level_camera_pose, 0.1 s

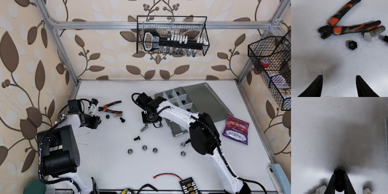R 19 857 525, -5 95 30, 99 0 16, 13. L -292 826 508, 20 83 51, 93 0 -36, 54. Camera 881, -1 78 63, 100 1 0
R505714381495595530599500516013 L427707377520583551593500464054

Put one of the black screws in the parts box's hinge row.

R505707381495595530599500516000 L427707377519584551593500464054
